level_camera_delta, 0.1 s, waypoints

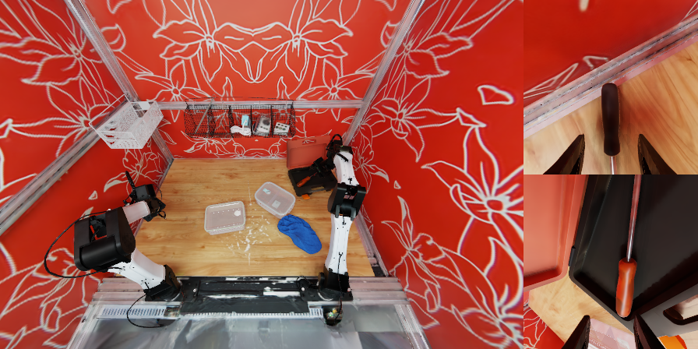R 285 695 601, -39 87 30, 54 48 -69, 38. L -574 753 394, -53 79 31, 51 -1 86, 50. Camera 790, -1 76 65, 100 1 0

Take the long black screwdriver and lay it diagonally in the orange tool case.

R500501500500501500499 L498519500499499499501
